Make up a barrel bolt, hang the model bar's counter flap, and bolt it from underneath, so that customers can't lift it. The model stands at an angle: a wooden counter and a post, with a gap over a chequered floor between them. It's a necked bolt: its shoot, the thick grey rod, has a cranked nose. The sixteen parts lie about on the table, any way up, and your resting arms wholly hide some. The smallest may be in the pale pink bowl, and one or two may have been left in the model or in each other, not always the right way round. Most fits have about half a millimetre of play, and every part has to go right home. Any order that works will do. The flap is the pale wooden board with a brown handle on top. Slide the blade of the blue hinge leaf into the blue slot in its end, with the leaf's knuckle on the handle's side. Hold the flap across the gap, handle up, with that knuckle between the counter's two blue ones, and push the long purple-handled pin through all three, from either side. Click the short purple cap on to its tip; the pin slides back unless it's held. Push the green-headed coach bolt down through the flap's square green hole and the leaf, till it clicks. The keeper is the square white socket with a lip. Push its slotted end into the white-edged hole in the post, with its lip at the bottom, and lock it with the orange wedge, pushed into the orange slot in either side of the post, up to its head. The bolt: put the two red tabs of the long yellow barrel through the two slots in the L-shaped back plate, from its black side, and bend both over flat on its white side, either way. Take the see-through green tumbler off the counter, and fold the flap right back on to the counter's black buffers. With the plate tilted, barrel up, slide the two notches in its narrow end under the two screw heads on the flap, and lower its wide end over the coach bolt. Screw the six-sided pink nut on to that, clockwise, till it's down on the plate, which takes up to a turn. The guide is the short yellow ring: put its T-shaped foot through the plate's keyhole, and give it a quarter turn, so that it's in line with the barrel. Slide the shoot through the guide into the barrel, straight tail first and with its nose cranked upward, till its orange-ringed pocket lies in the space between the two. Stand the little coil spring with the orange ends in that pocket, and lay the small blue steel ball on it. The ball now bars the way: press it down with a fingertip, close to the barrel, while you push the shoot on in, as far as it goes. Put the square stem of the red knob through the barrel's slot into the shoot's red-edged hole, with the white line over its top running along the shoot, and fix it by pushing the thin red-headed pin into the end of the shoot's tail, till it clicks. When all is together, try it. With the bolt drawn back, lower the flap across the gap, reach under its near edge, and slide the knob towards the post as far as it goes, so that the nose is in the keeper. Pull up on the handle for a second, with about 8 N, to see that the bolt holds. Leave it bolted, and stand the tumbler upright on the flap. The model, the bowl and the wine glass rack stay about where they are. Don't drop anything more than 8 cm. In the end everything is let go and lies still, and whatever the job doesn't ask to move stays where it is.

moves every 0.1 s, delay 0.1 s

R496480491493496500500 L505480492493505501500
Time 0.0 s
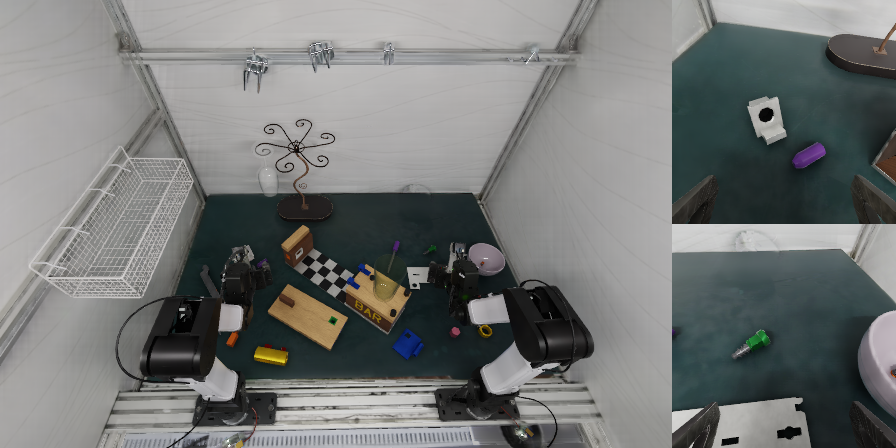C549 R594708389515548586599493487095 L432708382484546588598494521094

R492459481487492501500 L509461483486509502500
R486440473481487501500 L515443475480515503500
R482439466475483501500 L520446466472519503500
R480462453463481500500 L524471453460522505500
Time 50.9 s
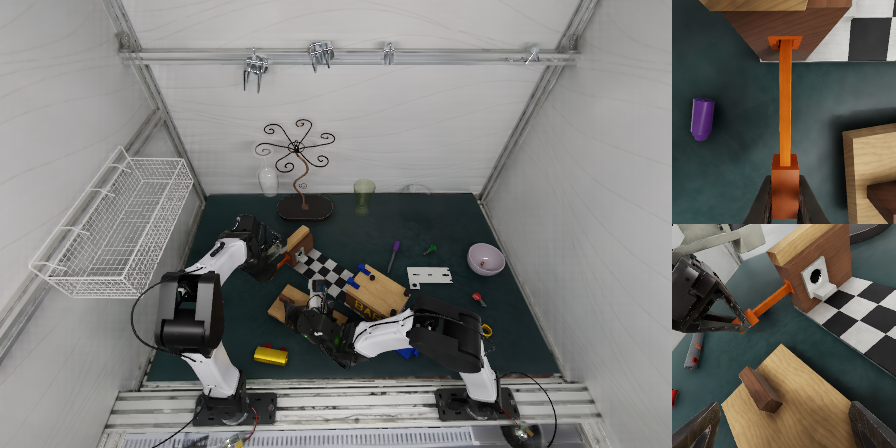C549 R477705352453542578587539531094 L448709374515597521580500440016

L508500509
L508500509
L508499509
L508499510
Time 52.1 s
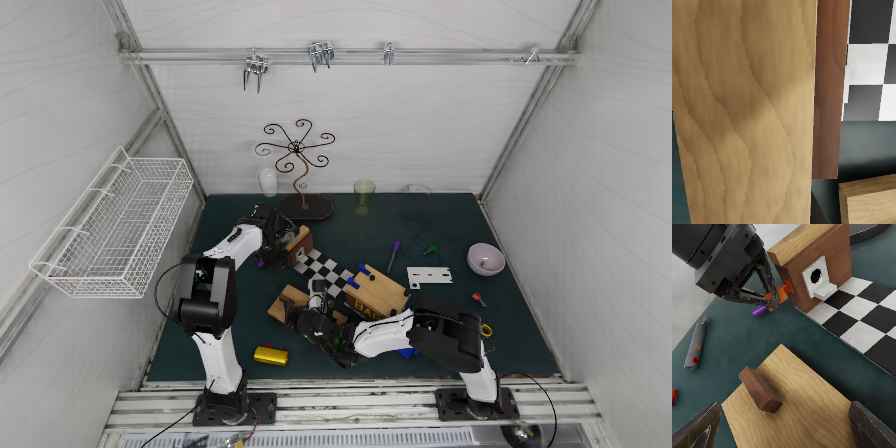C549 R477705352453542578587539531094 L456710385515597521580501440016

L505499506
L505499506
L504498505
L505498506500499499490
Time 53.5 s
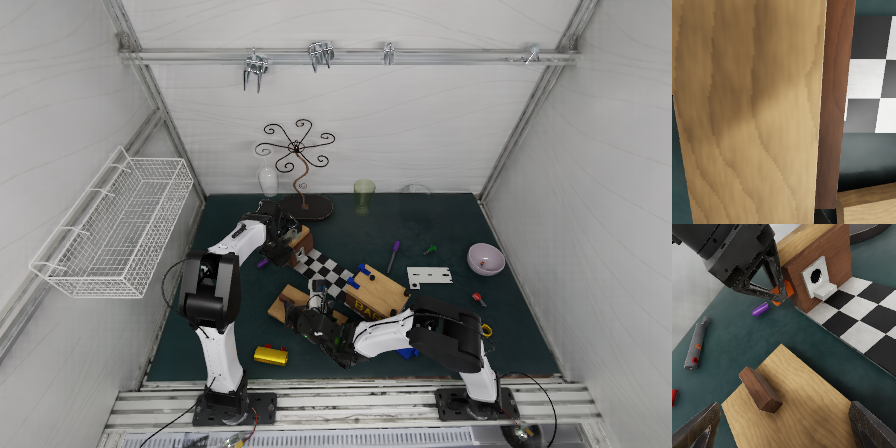C549 R477705352453542578587539531094 L458709387515597519581499441016

L502498504
L503498504
L502498504
L502498503
R513487488506499488500 L501499502
R525474477513498475500 L500500500500500500490
R537463467518496465460 L500500500500500500514
R546462465521495459460 L500500500500500500512
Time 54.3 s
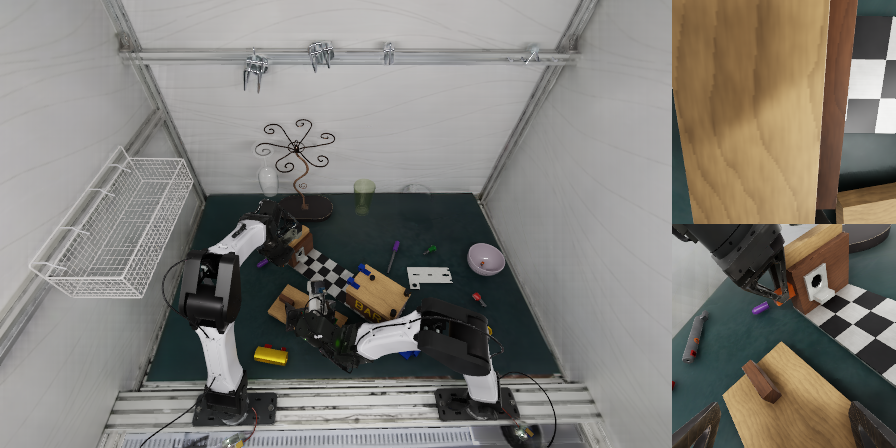C549 R479700348455542579589528536084 L458709387515597519581499442016

R550487469516490455460 L497488497500502500510
R550511473511486451479 L489479490499504502500
R548529473504482449489 L492478480498515505505
R546535470500478449500 L494480470498526508505
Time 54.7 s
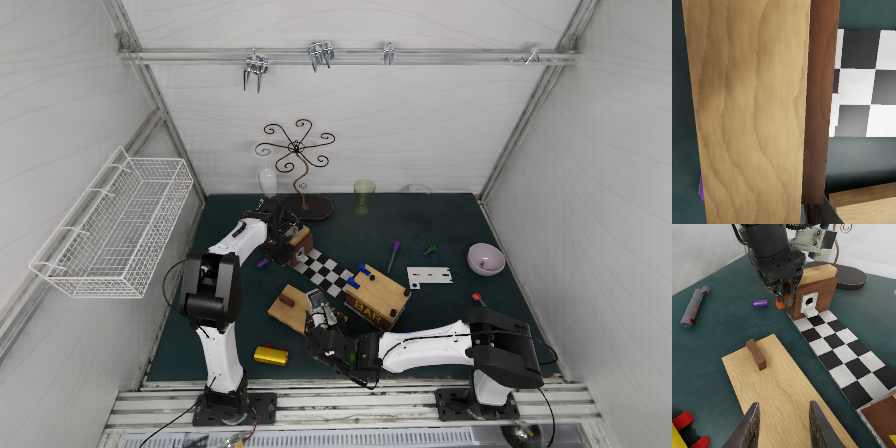C549 R489690338460544580587492548035 L459707388516597520581498441028

R548535466496475451500 L495485460498537511500
R551535464494473452500 L495490452497544513500
R556534462492472453500 L493497446495548515500
R560534462491471453500 L490503443493549517500
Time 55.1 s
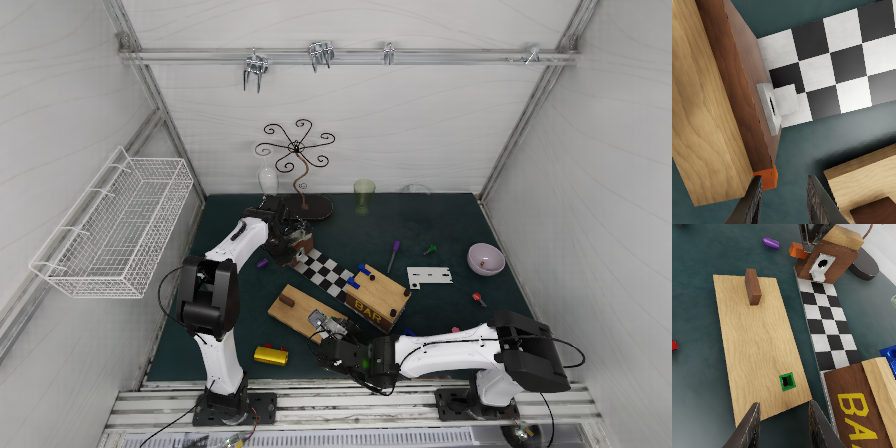C549 R500695329465561571564460566034 L463701384517596520558506419031

R566533461490471453500 L487506441493550519500
R571531461489470454500 L485506441493550519500
R576528461487470455500 L483504442493549520500
R580525462486471455500 L482503443493549520500
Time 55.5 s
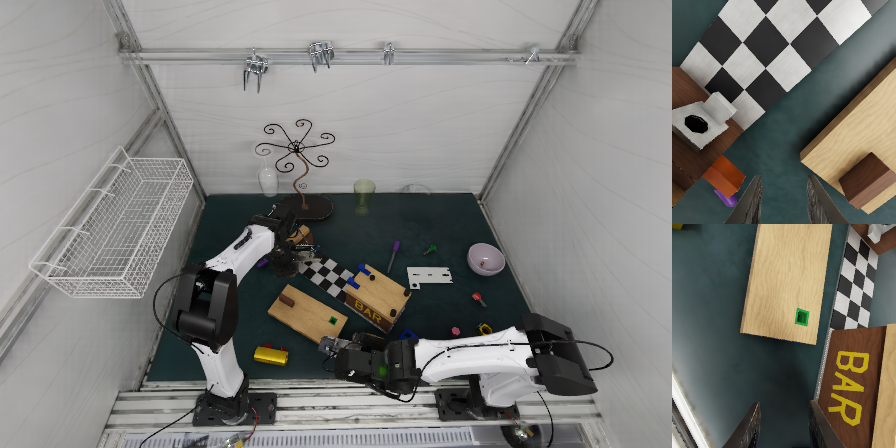C549 R516700319475578557525448582034 L467702374513598513514511402031

R582521463485472456500 L481503443493549520500
R585518464485472456500 L480504443493549521500
R586514468484472458500 L477503454493536517500
R587511472483473458500 L475503466493522514500
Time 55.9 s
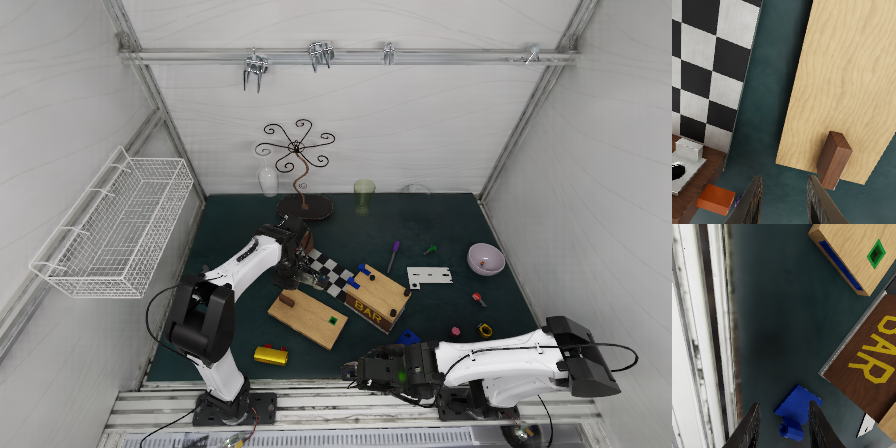C549 R534703310491590542485457589034 L470701364506599510467512406031

R572509493482470463500 L473504475492511511500
R558508512482466467500 L473505477492506510500
R545509536482461473500 L473505477492503510500
R535509545482454478500 L474505476492502510500
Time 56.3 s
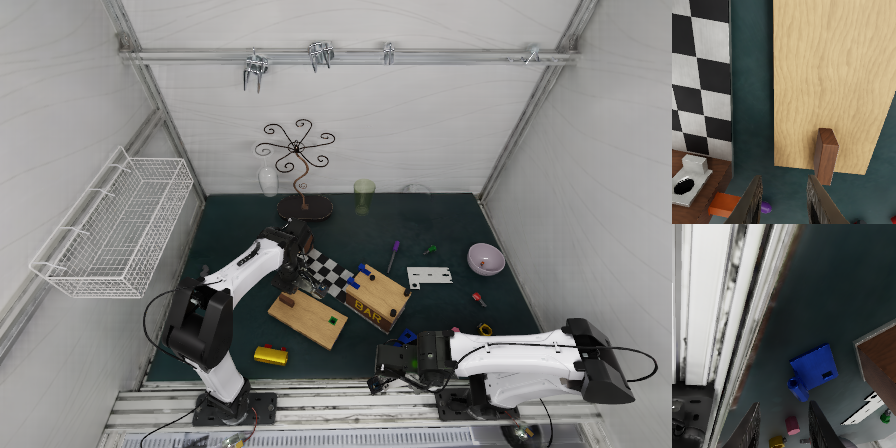C549 R550704312508595529455477586034 L471701362504599511454511412031

R524508529485461485500 L477503478492501508500
R512508509489469490500 L483500484494500506500
R504506495492478493500 L489499489496500503500
R505506492493488494500 L495500492497500502500
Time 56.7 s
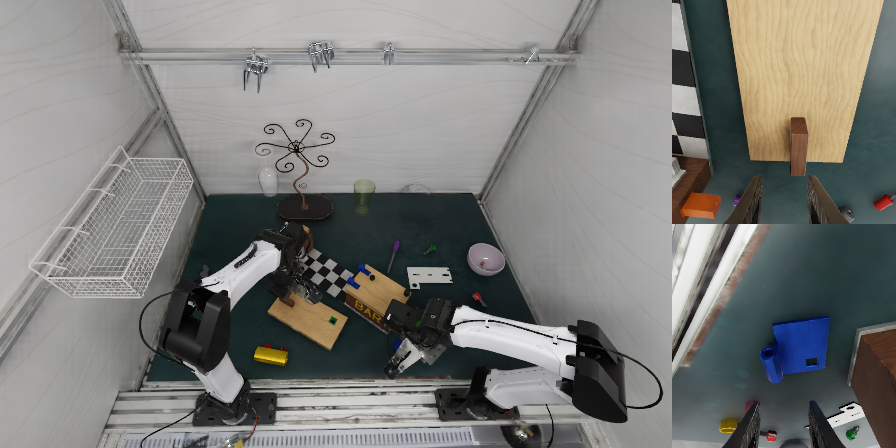C549 R556705323512596524431491571034 L465702358497600506452504412031

R506506492494493495500 L498501495
R507506492494496495500
R507505492495497496500
R507505493496498496500
